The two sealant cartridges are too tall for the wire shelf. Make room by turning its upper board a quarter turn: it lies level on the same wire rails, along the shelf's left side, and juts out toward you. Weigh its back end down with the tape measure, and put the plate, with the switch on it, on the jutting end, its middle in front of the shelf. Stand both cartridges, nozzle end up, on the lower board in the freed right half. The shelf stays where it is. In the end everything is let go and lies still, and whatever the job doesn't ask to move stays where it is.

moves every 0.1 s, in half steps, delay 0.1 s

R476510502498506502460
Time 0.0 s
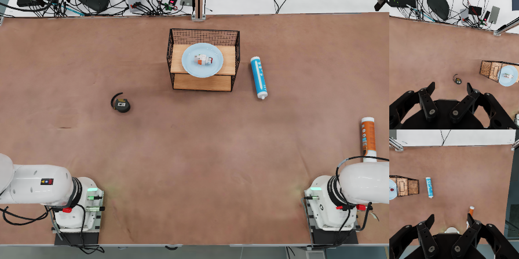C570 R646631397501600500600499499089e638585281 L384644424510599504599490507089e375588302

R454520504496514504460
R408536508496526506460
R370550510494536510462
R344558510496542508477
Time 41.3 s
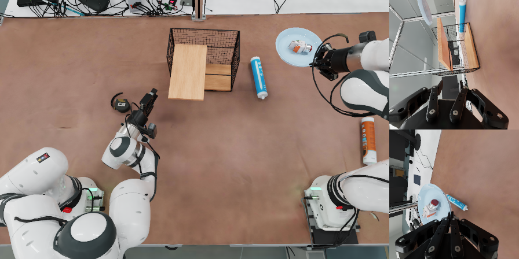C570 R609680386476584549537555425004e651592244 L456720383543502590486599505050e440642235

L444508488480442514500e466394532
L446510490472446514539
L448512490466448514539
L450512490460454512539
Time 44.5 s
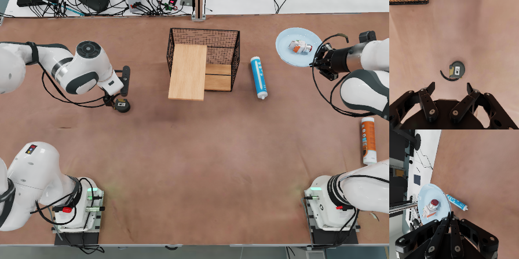C570 R609680386476584549537555425004e651592244 L406731384491599507495507400089e365589301

L504514472476530424500
L520510472482528432500
L534506474488526440500
L538498478492520458500
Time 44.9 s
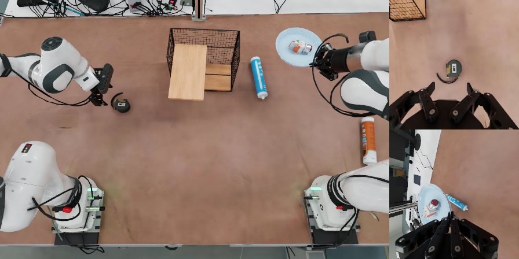C570 R609680386476584549537555425004e651592244 L401734383520598497485500401089e338598304

L534492484494514474500
L524490490496510488500
L514488494498510494500
L508490496500510498500
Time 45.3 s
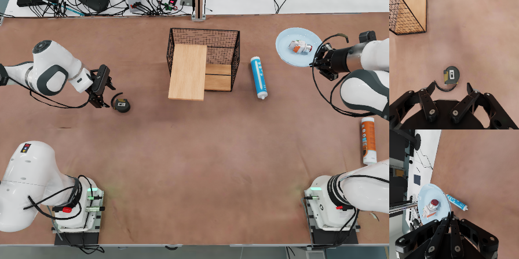C570 R609680386476584549537555425004e651592244 L404735381533594494481500402089e327606304

L508490496500508498500
L508490498500506498500
L506492498
L504494498
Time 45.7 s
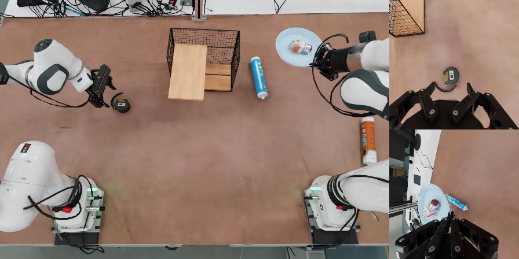C570 R609680386476584549537555425004e651592244 L405734381532594493478500402089e327606304

hold
hold
hold
hold
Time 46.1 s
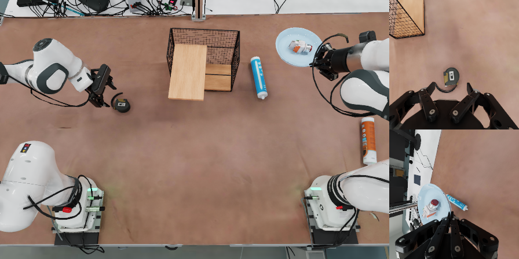C570 R609680386476584549537555425004e651592244 L405734381533594492477500403089e326606304

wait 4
L498504498
L498504498
L506524496
L512546496
L522568496500498502500
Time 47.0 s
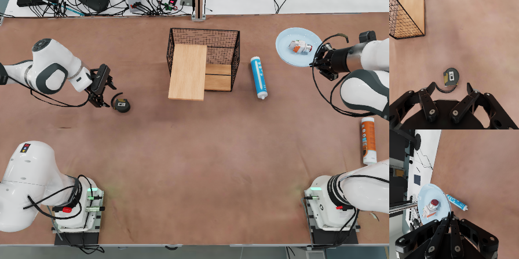C570 R609680386476584549537555425004e651592244 L405734381534594492477500403089e325607304

L530580500
L532574502
L530564504
L522554508
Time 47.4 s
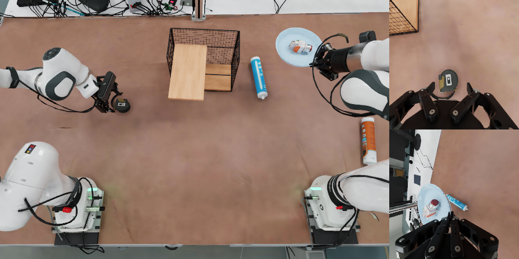C570 R609680386476584549537555425004e651592244 L409745379534594491476499403089e327609312

L518546512502494502500
L510532516502494502500
L506518520
L504510518
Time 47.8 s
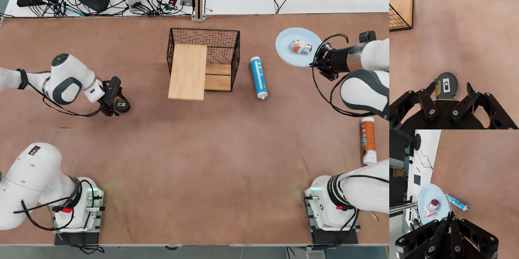C570 R609680386476584549537555425004e651592244 L411751378533594491476499403089e330611318

L504506518
L504506516
L504506516
L506504514502496500460
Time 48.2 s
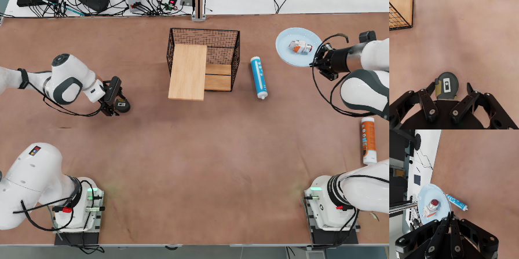C570 R609680386476584549537555425004e651592244 L411751378533594491477499403089e330611318

L506502510502498498460
L504502506502500498460
L500500502500500500460
L498502498500500500460
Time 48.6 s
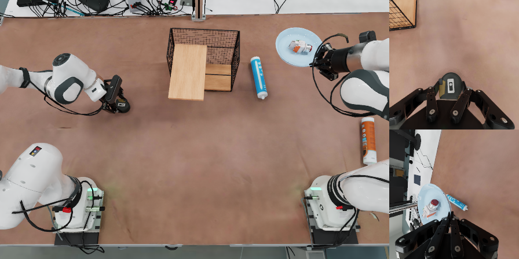C570 R609680386476584549537555425004e651592244 L412751380534594493478500402065e331612319

L498502498500500500460
L498502498500500500460
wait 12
L498478498
L500454498
L512414504500480498490
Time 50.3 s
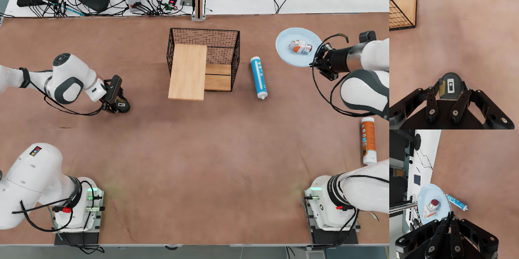C570 R609680386476584549537555425004e651592244 L412751380534594493478500402065e330611319

L522378506498460496490
L540356512496446498490
L546354512496440502490
L550364516496440510490
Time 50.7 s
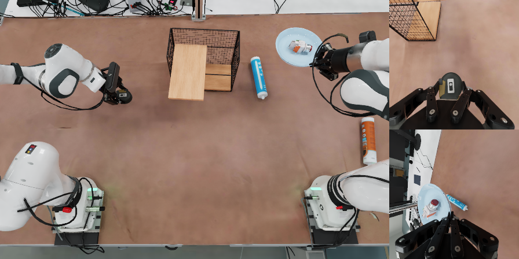C570 R609680386476584549537555425004e651592244 L419733386541591501497502400065e329608311

L554374520498442514490
L558384526500444518490
L558388536502446522490
L560390548504448522490
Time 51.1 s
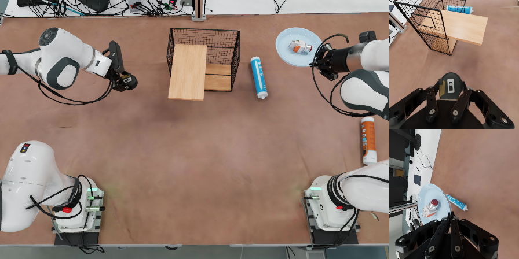C570 R609680386476584549537555425004e651592244 L431710391540591513526502404065e336599301

L562392558506448524490
L572396564508448522490
L580400566508448522490
L594410568508448520490
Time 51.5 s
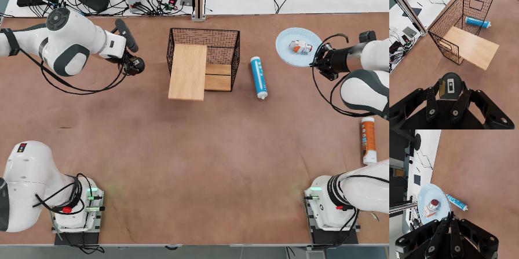C570 R609680386476584549537555425004e651592244 L443690399531591526549508413065e350591296

L604418570506448518490
L620436570504448516490
L634450570502450514490
L644472566500454510490
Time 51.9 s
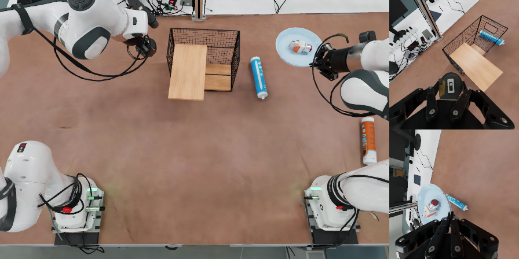C570 R609680386476584549537555425004e651592244 L458674407521591536569512429065e369587295

L650490564498456508490
L644512560496460506490e752560492
L636530558494462504490e734578502
L622548554492466504490
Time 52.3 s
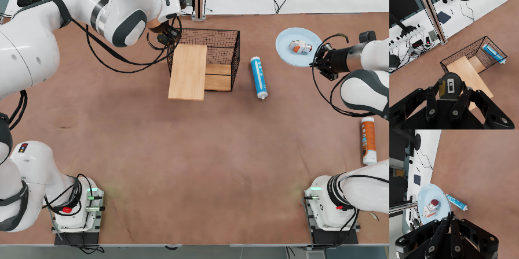C570 R609680386476584549537555425004e651592244 L478668414516591538583509444065e396589294

L610556552490468502490
L590570548488470498490
L576580548484470494490
L552594546484476494490
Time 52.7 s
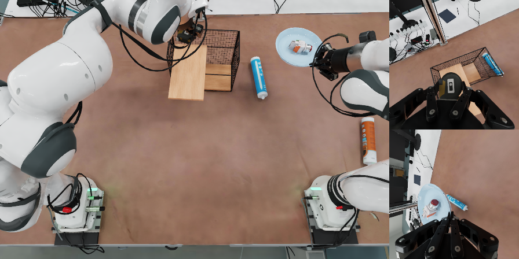C570 R609680386476584549537555425004e651592244 L495672419512592538590506457065e417599295

L534600544486480496490
L516608542488486498490
L504612540488490498490
L498614540490494498490
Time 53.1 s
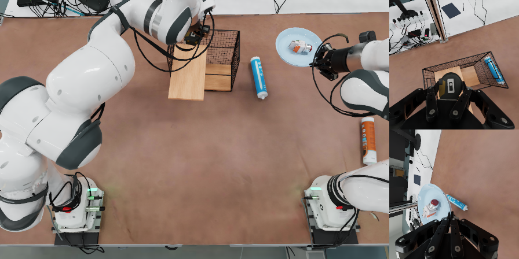C570 R609680386476584549537555425004e651592244 L499682424511593535594502466065e425606300

L492614544494496498490
L490614544
L488616544
L490610536494504498490e538558532
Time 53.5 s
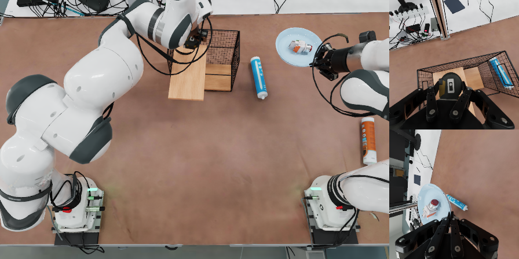C570 R609680386476584549537555425004e651592244 L497693428510593535595501469065e429611304

L490602532494504498490e534554528
L492588526
L494576522
L496560518
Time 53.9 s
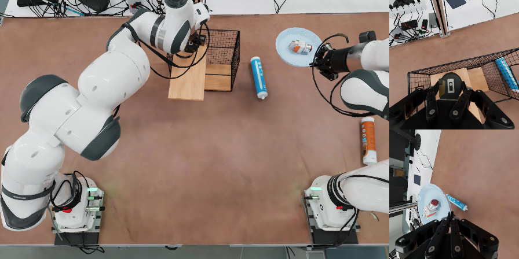C570 R609680386476584549537555425004e651592244 L496703432510593534595501469065e432615307

L498548514
L500540512
L500538512
L498538512
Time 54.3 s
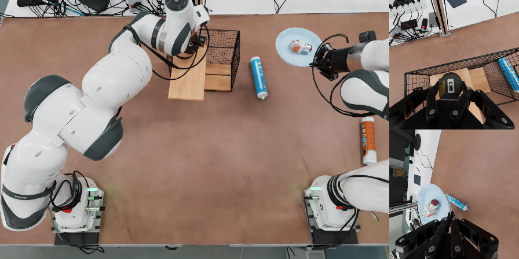C570 R609680386476584549537555425004e651592244 L496705432510593534595501468065e433617307

L498536512
L500528508
L504516504
L506502500
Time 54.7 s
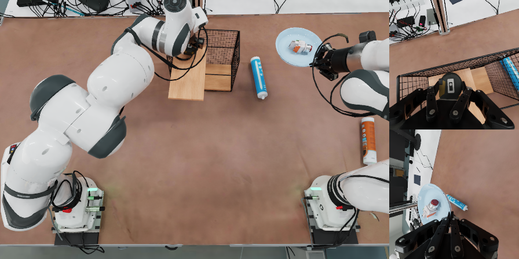C570 R609680386476584549537555425004e651592244 L495710434511594532595500467065e434619309

L506494496
L502490494
L498492494
L494496494
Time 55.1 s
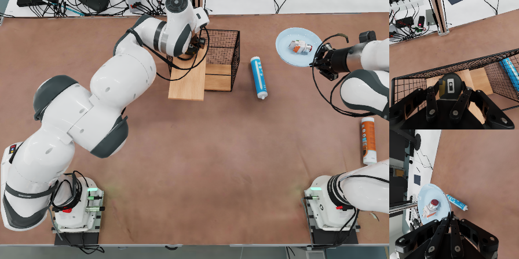C570 R609680386476584549537555425004e651592244 L496710434511594533594500467065e434620309

L494498492
L494498492
L494498494
L494496494
L494496494
L496498494
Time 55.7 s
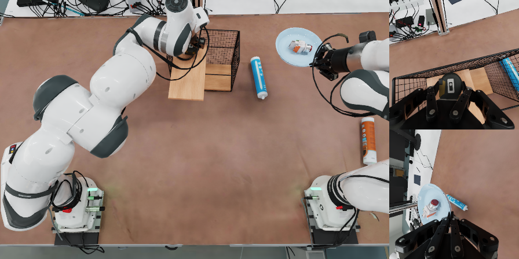C570 R609680386476584549537555425004e651592244 L496710434511594532594500467065e434620309

L496500494
L498502494
L498502496
L500502496
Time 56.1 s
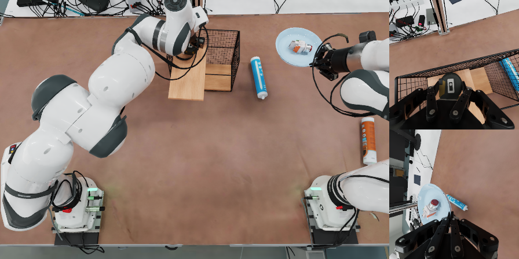C570 R609680386476584549537555425004e651592244 L495710434511594532595500468065e434619309

L502502496
L504500496
hold
L502506500
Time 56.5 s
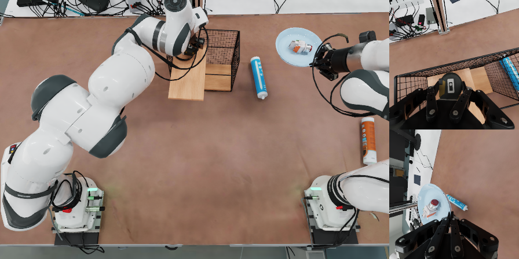C570 R609680386476584549537555425004e651592244 L495710433511594532595500467065e434619309

L500514502
L498514504
L500510506
L502506508502500500517
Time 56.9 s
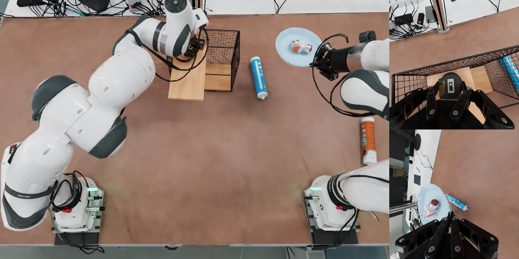C570 R609680386476584549537555425004e651592244 L495711432511594531595500467065e434619309

L504504508504500500517
L504504510504500500517
L504504508504500500514
L502506506
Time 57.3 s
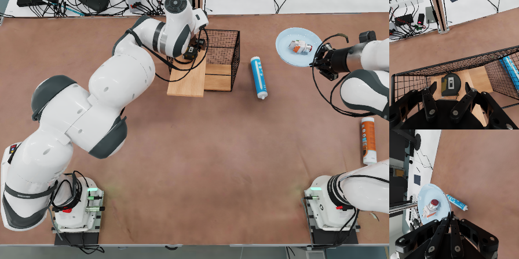C570 R609680386476584549537555425004e651592244 L495711433511594532595500467081e434619309

L500508504
L500508504
L500508504
L498508504
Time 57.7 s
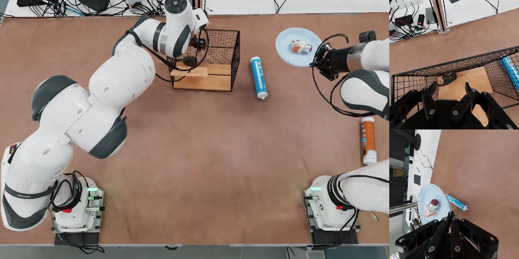C570 R609680386476584549537555425004e651592244 L496711433511594532595500467082e434619309

L498506504
L498504504
L498484498
L496464492
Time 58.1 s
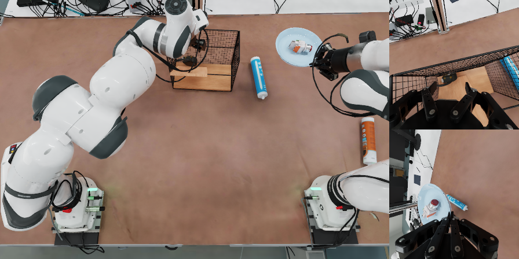C570 R609680386476584549537555425004e651592244 L495712433511594532595500467082e434619309

L492434482
L490406470
R474500498500494500496 L482384456
R450498496500488500496 L470374446494498502500
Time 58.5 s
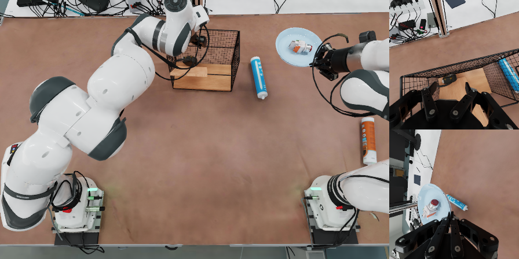C570 R609680386476584549537555425004e651592245 L496705433512593535594500467082e433617307

R406498492500474500496 L442380444492494502500
R372498490500464500496 L418390444492492502500
R350496494500458502496 L386414452492490502500
R340496500498456502496 L366434454492488502500e420418448
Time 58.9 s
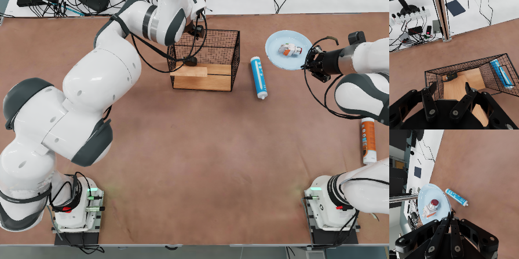C570 R598679383471583547546555430004e653592246 L491687430511593536595500469082e428608301

R338500508498456502496 L350456458492486502500e414424452
R338506516496456500496 L344468458492486502500
R338510520496456500496e452460628 L344478460492488502500
R338512522496456500496 L348480462492488500500
